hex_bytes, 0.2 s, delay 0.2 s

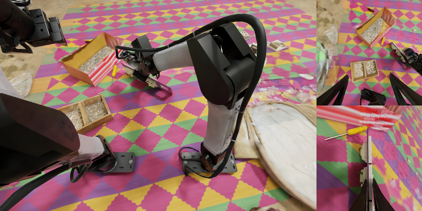R -87 476 495, -34 74 58, 51 -38 77, 11. L -310 230 340, -16 84 51, 94 -2 33, 87. Camera 560, 1 85 53, 100 -1 0

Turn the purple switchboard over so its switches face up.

7F27A181D6D67F5712FFF80280B7FE7FA7FF7FD0A9
